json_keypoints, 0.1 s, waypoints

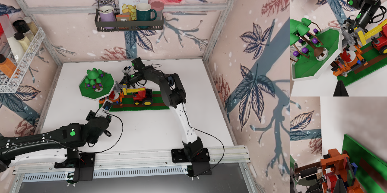R 428 87 95, -12 88 -45, 10 -45 -89, 0. L 204 138 213, 95 -11 -29, -25 -84 -48, 0. Camera -193 -48 893, 55 -3 -83, -4 -100 0
{"right": {"points": [442.3, -19.3, 149.5, 426.9, 91.0, 103.8, 428.9, 82.1, 86.0]}, "left": {"points": [90.3, 151.5, 248.2, 201.8, 129.6, 208.5, 206.8, 146.4, 218.1]}}

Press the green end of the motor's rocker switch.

{"right": {"points": [444.9, -19.8, 128.6, 429.1, 90.2, 82.2, 430.4, 80.9, 64.2]}, "left": {"points": [90.7, 153.0, 249.3, 201.6, 130.4, 208.3, 206.8, 147.2, 218.0]}}
